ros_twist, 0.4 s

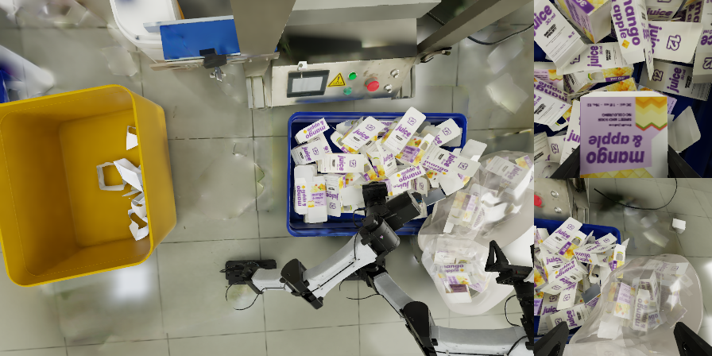R 218 -459 415, 75 -18 -64, -6 -98 20, 95. L 332 -176 227, 25 -37 -89, -95 -29 -15, 67. Camera 476 221 1063, -11 -6 -99, 0 -100 6

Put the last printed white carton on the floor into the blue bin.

right_twist: {linear: {x: 0.000, y: 0.000, z: 0.000}, angular: {x: 0.00, y: 0.00, z: 0.00}}
right_gripper: {position: 0.095}
left_twist: {linear: {x: -0.006, y: -0.021, z: -0.091}, angular: {x: 0.14, y: 0.05, z: -0.31}}
left_gripper: {position: 0.065}
